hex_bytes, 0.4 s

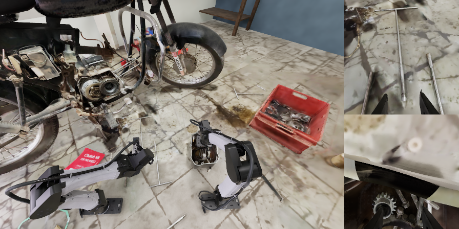R 202 834 458, 4 94 33, 100 -1 -8, 47. L -194 751 362, -10 63 77, 99 1 12, 39. Camera 872, 0 76 65, 100 0 0

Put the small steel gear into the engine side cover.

9107EF4228017FA8017D9800800800800800800917
